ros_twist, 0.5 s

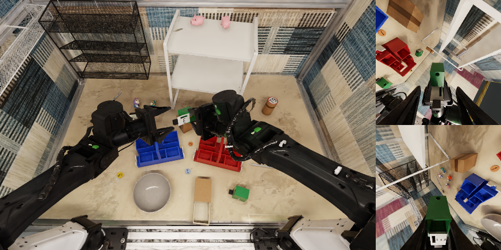R 344 -8 230, 60 61 -52, -59 -10 -80, 34. L 327 68 238, 54 -79 -30, 59 10 80, 62. Camera -2 0 744, 52 1 -86, 0 -100 -1

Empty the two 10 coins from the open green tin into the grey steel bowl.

right_twist: {linear: {x: 0.000, y: 0.002, z: 0.003}, angular: {x: 0.01, y: -0.01, z: 0.00}}
right_gripper: {position: 0.023}
left_twist: {linear: {x: 0.008, y: -0.009, z: 0.004}, angular: {x: 0.00, y: 0.00, z: 0.01}}
left_gripper: {position: 0.062}
